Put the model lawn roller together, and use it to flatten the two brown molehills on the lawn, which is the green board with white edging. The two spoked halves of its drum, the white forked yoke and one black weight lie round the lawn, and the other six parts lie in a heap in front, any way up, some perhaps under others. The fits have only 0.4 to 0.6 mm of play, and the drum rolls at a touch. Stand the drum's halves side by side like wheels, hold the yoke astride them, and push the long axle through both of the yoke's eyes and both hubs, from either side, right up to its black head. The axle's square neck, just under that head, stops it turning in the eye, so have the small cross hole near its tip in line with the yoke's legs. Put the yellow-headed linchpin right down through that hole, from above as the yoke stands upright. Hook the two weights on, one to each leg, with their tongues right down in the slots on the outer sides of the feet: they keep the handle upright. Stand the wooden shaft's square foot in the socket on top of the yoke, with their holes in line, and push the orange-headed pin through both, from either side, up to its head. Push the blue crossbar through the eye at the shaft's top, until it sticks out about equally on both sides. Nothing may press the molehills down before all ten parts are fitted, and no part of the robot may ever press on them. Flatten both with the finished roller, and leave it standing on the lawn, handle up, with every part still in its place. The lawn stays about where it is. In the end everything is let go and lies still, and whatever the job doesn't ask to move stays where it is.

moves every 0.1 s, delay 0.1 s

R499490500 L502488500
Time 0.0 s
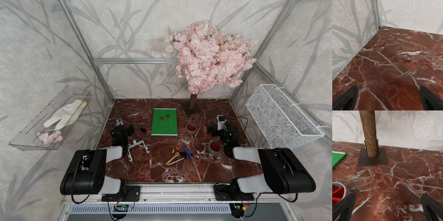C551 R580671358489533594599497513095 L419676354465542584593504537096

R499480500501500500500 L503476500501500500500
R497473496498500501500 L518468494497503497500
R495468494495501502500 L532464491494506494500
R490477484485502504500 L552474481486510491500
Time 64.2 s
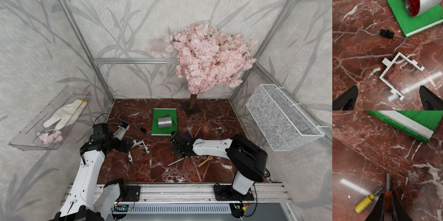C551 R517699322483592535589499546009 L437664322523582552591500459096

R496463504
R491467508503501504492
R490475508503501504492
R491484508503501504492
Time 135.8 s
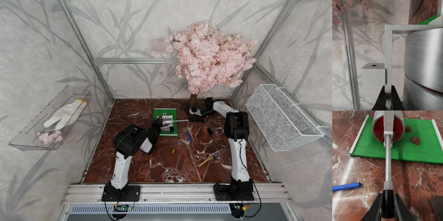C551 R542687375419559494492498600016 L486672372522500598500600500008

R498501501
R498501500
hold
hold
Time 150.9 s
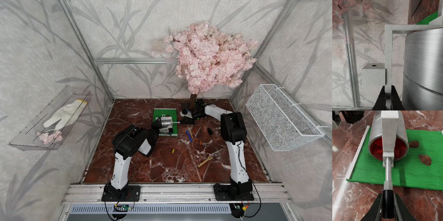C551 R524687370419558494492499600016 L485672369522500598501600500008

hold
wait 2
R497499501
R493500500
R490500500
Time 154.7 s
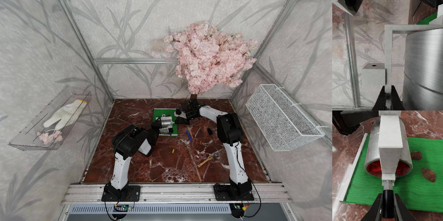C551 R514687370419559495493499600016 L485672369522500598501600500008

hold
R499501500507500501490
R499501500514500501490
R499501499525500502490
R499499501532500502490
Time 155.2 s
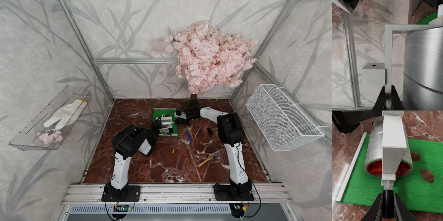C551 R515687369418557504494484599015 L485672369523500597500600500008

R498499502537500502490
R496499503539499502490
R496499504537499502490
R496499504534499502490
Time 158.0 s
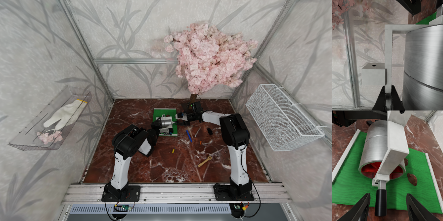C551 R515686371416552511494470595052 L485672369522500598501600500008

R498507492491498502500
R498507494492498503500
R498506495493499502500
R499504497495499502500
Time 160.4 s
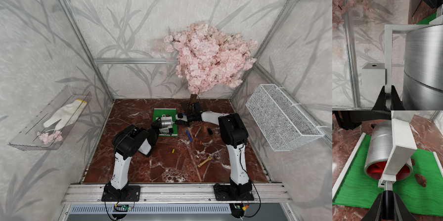C551 R514687370414551506493477597015 L485672369522500597501600500008

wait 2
R497500499498500500490
R494498498496499500490
R492498498496499500490
R491499498497499500490
R490499498501499501490
R490499498505499501490
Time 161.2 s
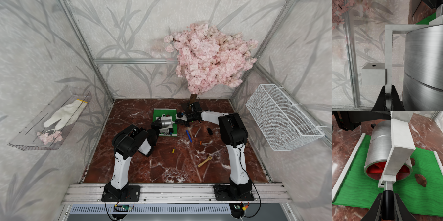C551 R514687370414551505492478597016 L485672369522500598501600500008

R491499498507499501490
R491499498510499501490
R492498497511500501490
R492498497512500500490
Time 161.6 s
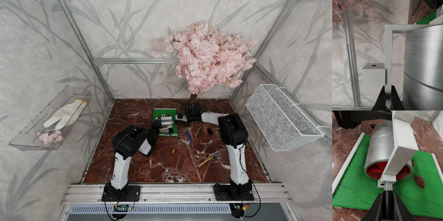C551 R513687370413549509493470595016 L485672369521500598500600500008

R492498497511500500490
R492498498511500500490
R492498497511499500490
R492498497511499500490
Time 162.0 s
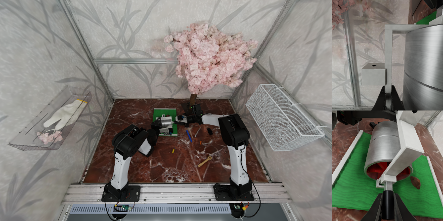C551 R513687370413547513493461592016 L485672369521500598500600500008

R492498497504500500490
R491498497496500499490
R490498496492500499490
R489498496489500498490
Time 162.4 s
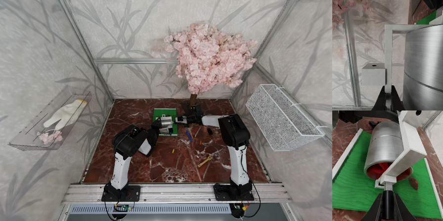C551 R512687370414548514493461592016 L485672369522500598501600500008

R489499497491500499490
R489499497494499500490
R489500497496499501490
R488500497497499501490
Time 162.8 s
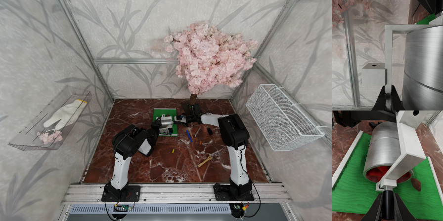C551 R512687370414550512493465593016 L485672369522500598501600500008

R489500497
R490500497
R491499498
R492500498
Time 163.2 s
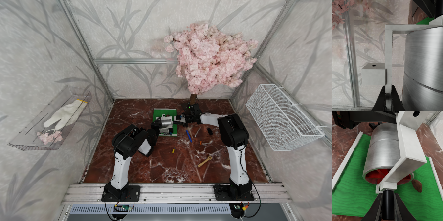C551 R511687370414550512493466594016 L485672369522500598501600500008

R492500498
R493499498
R495499498
R495499497
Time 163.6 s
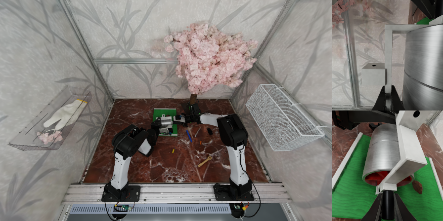C551 R510687370414550511493467594016 L485672369522500598501600500008

R496499497
R496499497
R496499498
R496499498
R496499498
R497499498
R497499498
R497499498
R497499498
R497499498
R497499498
R497499498
R497499498
R497499498
R497499498 L500500501500501500514
R497499498 L499500501500500500514
R498499498 L499500501500500500512
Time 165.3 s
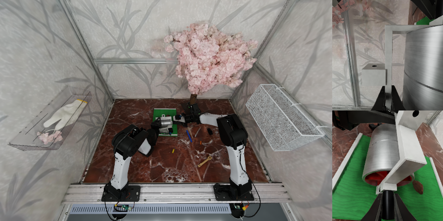C551 R508687369414550510492468595016 L485671369522499598501600501020

R504499501 L495502503
R506499503 L497501492
R506499503 L495500483
R506499503 L492494476
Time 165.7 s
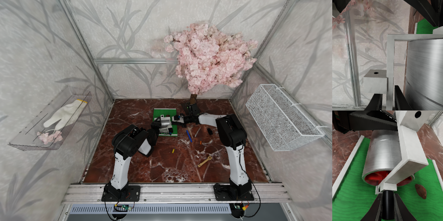C551 R508687368414550510492468595016 L485672367522500598500600500021

R505499503 L488486476
R505499503 L483475487500498498500
R505499502 L480472497498497496500
R505499503 L480475506492496494505
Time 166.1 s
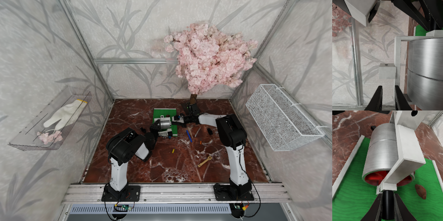C551 R508687368414550509492467594016 L484661361525495597504600504022

R504499502 L479484511485496493505
R503499501 L477490516477496491508
R503499501 L477490519472496488505
R502499501 L474494518466496484510
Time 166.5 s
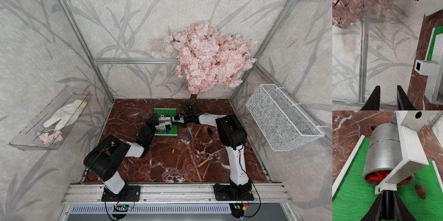C551 R508687369414550509491467594016 L480648364523499597516599497030

L473502515461496482507
L468516509453496478513
L465527502447497474510
L460543491442496468516
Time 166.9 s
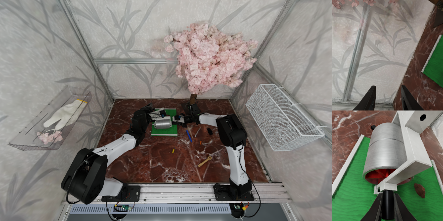C551 R508687369414550510492467594016 L472637371523520595538588472046

L459555481439496464511
L464578472439497463515
L469590467441497462510
L477602467447498466511
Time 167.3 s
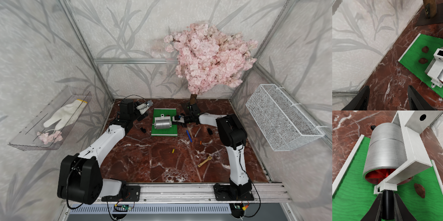C551 R508687369414550510492467594016 L459648369532552579565549441065

L483603467454498469506
L489590469467499477505
L491578473477500484500
L494555483487500490500
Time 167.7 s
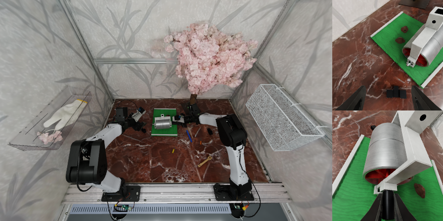C551 R508687369414550510492467594016 L454678361546569556573506432072

L495539491494500494500
L495523495497500497500
L495515496497499498500
L494511495496499498500
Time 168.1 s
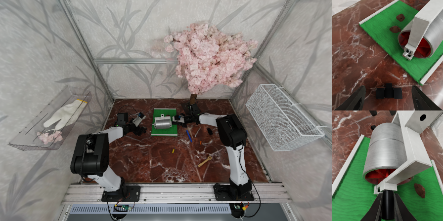C551 R508687369414550510492467594016 L454683361548567556573505432072

L493513493494499498500
L493514491493499498500
L493515491493498499500
L494513491494499499500
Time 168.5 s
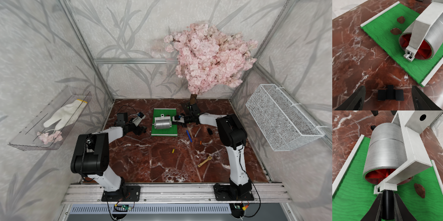C551 R508687369414550510492467594016 L453683361549567556573504432072

L497511492495499500500
L499508493496500500500
L500505496
L500502498
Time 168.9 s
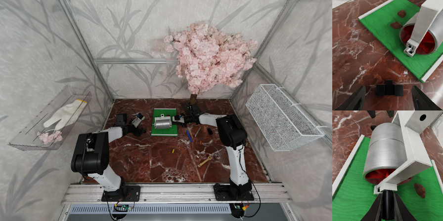C551 R508687369414550510492468594016 L453686359549569554574501432072

hold
hold
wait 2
L501512500499500502500
L503525500498501503500
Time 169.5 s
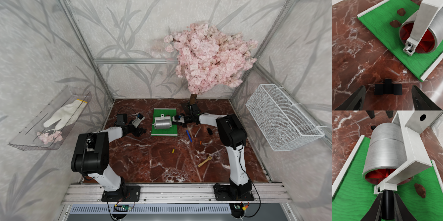C551 R508687369414550509492468594016 L453687359549569553574500432072

L502529500498501503500
L501525502
L500512505503500503500
L500505508505500503500
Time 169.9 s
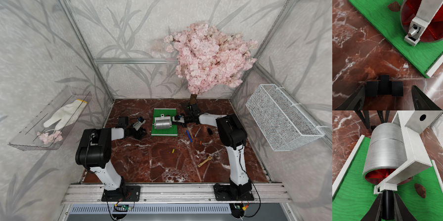C551 R508687369414550509492468594016 L453696357549572549574496432072

L500501508505500502500
L501500507504500502500
L501499505503500502500
L501499505503500502500
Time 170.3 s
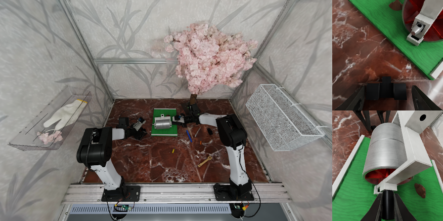C551 R508687369414550509492468594016 L453697358549571550574498432072

L501499504502500502500
L501499504502500502500
L501500503
L500500503
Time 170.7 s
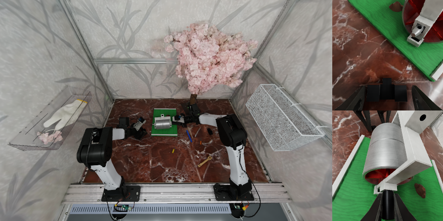C551 R508687369414550509492468594016 L453696358548571551573499432072

hold
hold
hold
hold
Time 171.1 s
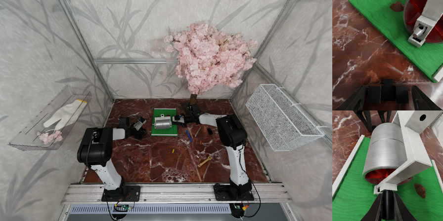C551 R508687369414550509492468594016 L453697359547571552574500432072

L499499500500500500460
L498499501500500500460
L498499501500500500460
L498499501500500500460
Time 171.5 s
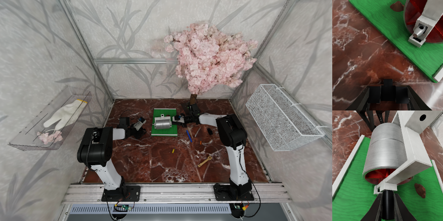C551 R508687369414550509492468594016 L453697359547572552574500432054

L499499500500500500460
L499499500500500500460
L499489500
L499479500
L500470500
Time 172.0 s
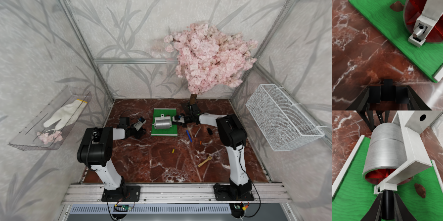C551 R508687369414550509492468594016 L453696358547573550573499432054

L500462501
L500465504504500500490
L500473505504500500490
L500482504503500499490
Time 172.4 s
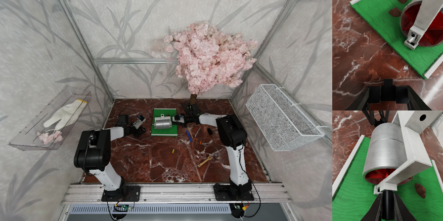C551 R508687369414550509492468594016 L453691358547573550573499432054

L500485504503500499490
L500484506505500499490
L500483508505500499490
L500483508505500499490
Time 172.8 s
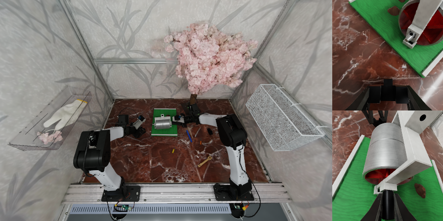C551 R508687369414550509492468594016 L453691357547574548574498432054

L500485507505500499490
L500491503
L501498500
hold
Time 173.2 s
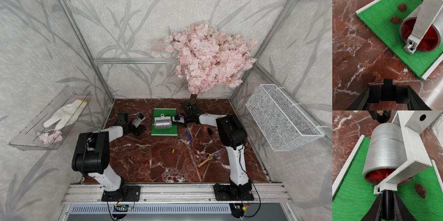C551 R508687369414550509492468594016 L453687359547572552574501432054

hold
hold
L500502499
L500503498
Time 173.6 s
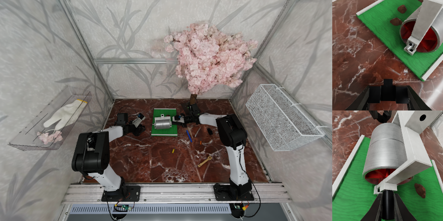C551 R508687369414550509492468594016 L453686359547571552573501432054

L500503498
L500503498
L500504497
L500503498
L500503498
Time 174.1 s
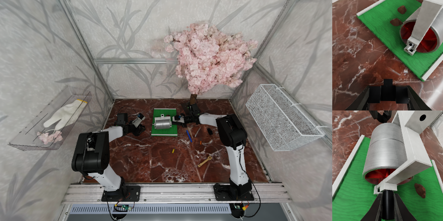C551 R508687369414550509492468594016 L453687359547571552573501432054

hold
hold
L502490501500503499490
L503479503500506498490
L510474507502523492490
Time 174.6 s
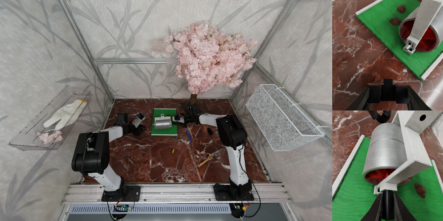C551 R508687369414550509492468594016 L453685359550571550571499430054

L517471512504539486490
L520485510504548483490
L523504497500551482490
L527519482497545483490
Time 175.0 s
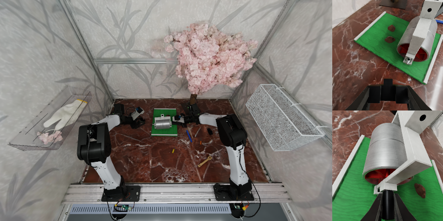C551 R508687369414550509492468594016 L455681370574561529538499407054

L528523477496537484490
L529520475496524487490
L529516479496514490490
L527510483496508493490
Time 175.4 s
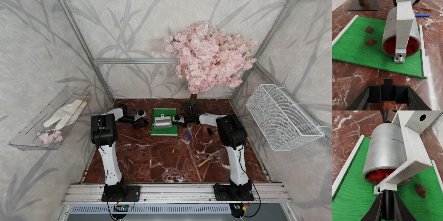C551 R508687369414550509492468594016 L460688367583554511516497401054

L524508488496505494490
L516507490496503495490
L510506491495502496490
L507506491494501496490
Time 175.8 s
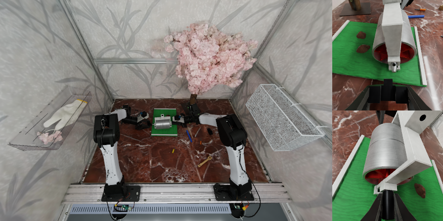C551 R508687369414550509492468594016 L464689366584553510513499401054

L507505491493501496490
L507505490493501496490
L507505490493501496490
L506504490493501497490
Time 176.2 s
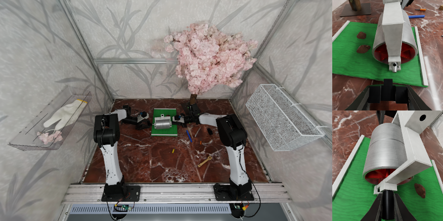C551 R508687369414550509492468594016 L464690366585552509512497401054

L505502491494501498490
L504500494496501499490
L502499497
hold
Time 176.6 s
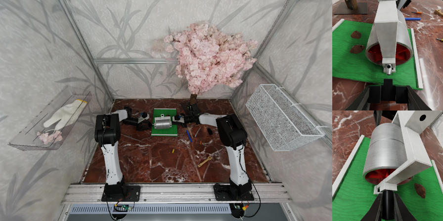C551 R508687369414550509492468594016 L466690364586551506512492401054

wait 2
L499500502
L499500502
L499500502
L499500502
L499499502
L499499502
L499499502
L503500503501500497490
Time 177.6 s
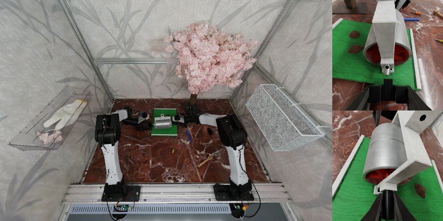C551 R508687369414550509492468594016 L466690364586551506512492401054

L506501503501500494490
L509502503502500494490
L510501503504499494490
L511499502504500496490
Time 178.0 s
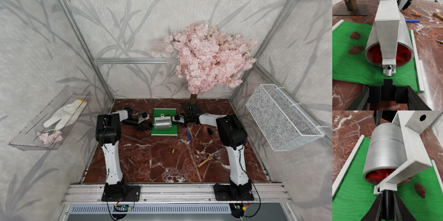C551 R508687369414550509492468594016 L467691365588547507511493401054

L511499500502500497490
L510496501502499498490
L508497500502499498490
L507497499503499499490
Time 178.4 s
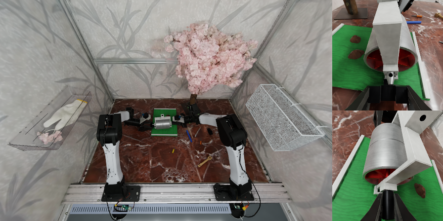C551 R508687369414550510492468594016 L470692365589545508511495401054

L507497499504499501490
L506497498504500503490
L506498498505500505490
L506498498504500505490
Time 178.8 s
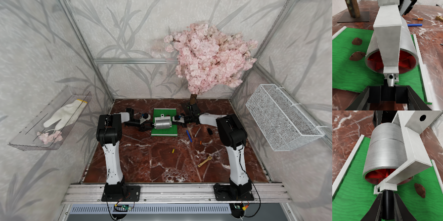C551 R508687369414550510492468594016 L471692366590543510512497401054

L504498497503500505490
L501498499502500505490
L501498499502500505490
L501498499501500504490
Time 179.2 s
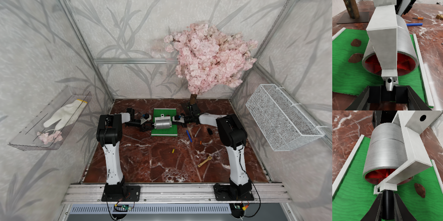C551 R508687369414550510492468594016 L471692365589545510512499401054

L501498499
L501498499
L501498499
L501499499
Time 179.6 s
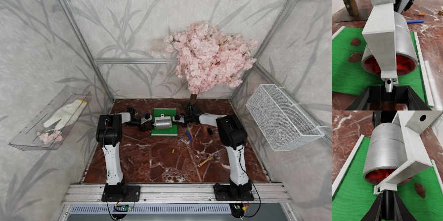C551 R508687369414550510492468594016 L471692365588547511512500401054

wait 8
L501500499501500501490
L501500498501500502490
L501501498501500504490
L501501500501500506490
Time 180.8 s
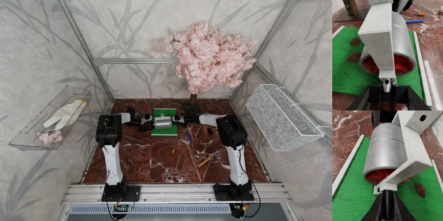C551 R508687369414550510492468594015 L471692364587548511512500401054

L501502501501500506490
L501502501501500506490
L500502502500500504490
L500502501500500504490
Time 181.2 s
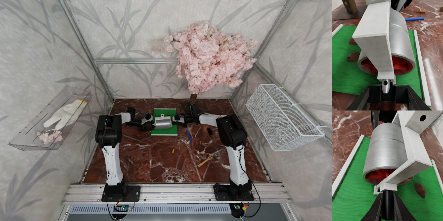C551 R508687369414550510492468594016 L472692364585551511512501401054

L500503501
L500502502
L500502502
L500502501
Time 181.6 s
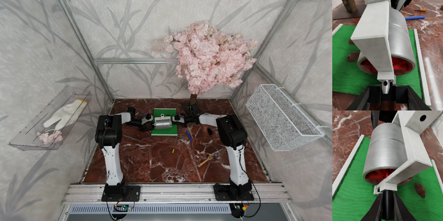C551 R508687369414550510492468594016 L472692364585552511512501401054

L500502501
L500502501
L500502501
L500502501
